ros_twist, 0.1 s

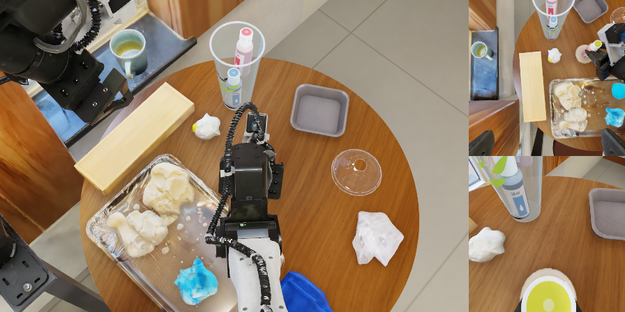R 421 112 62, 64 51 -58, 62 -78 0, 23. L 272 252 322, 48 0 -88, -2 -100 -1, 94. Camera 140 -116 851, 29 29 -91, 70 -72 0

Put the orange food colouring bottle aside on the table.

right_twist: {linear: {x: 0.054, y: -0.041, z: 0.069}, angular: {x: -0.03, y: 0.04, z: -0.08}}
right_gripper: {position: 0.012}
left_twist: {linear: {x: 0.000, y: 0.000, z: 0.000}, angular: {x: 0.00, y: 0.00, z: 0.00}}
left_gripper: {position: 0.094}
